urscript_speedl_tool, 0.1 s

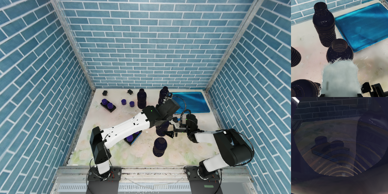R 141 757 370, -98 18 13, 14 3 99, 74. L 133 600 416, 29 63 72, 93 1 -38, 34. Camera 882, 1 76 65, 100 -2 0

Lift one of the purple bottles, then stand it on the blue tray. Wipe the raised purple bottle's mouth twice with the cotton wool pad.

speedl(in_tool([-0.006, 0.001, -0.002, 0.00, 0.00, 0.00]), a=5) # right
rq_move(163) # right
speedl(in_tool([-0.004, 0.001, 0.001, 0.00, 0.00, 0.00]), a=5) # left
rq_move(255) # left
